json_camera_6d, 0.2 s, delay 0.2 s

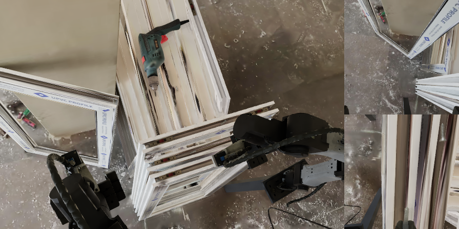R 165 109 808, -43 32 85, -35 -92 16, 6. L -193 159 647, -39 -21 90, 88 -37 30, 93. Camera 1612, 21 -28 -94
{"right": {"position": [0.165, 0.109, 0.808], "rotation": [-0.830, 0.229, -0.508, -0.354, -0.921, 0.164], "gripper": 0.006}, "left": {"position": [-0.193, 0.159, 0.647], "rotation": [-0.270, -0.905, -0.328, 0.881, -0.370, 0.295], "gripper": 0.093}}

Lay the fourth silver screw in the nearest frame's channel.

{"right": {"position": [0.164, 0.116, 0.819], "rotation": [-0.832, 0.250, -0.495, -0.374, -0.912, 0.167], "gripper": 0.002}, "left": {"position": [-0.193, 0.159, 0.648], "rotation": [-0.271, -0.905, -0.328, 0.881, -0.370, 0.295], "gripper": 0.093}}
